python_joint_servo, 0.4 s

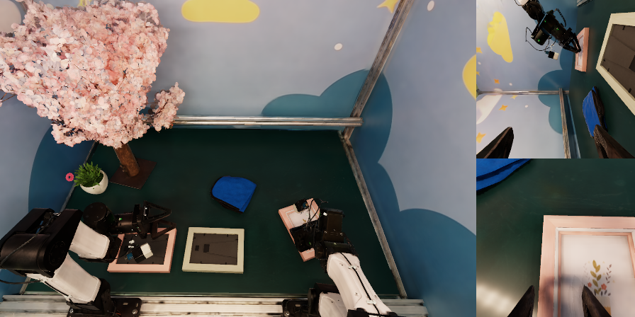R joints -6 54 16 -15 -18 -21, 242 -280 44, 61 25 -75, 37 -93 -1, 48. L joints -2 94 11 89 81 83, 220 132 156, 12 -99 0, -1 0 -100, 83. Camera -130 -75 868, 64 0 -77, 1 -100 0
right.servo_j([-0.111, 0.937, 0.277, -0.255, -0.313, -0.371])
right.gripper.move(0.048)
left.servo_j([-0.031, 1.637, 0.190, 1.559, 1.422, 1.453])
left.gripper.move(0.083)

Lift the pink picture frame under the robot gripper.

right.servo_j([-0.040, 0.937, 0.206, -0.160, -0.259, -0.298])
right.gripper.move(0.049)
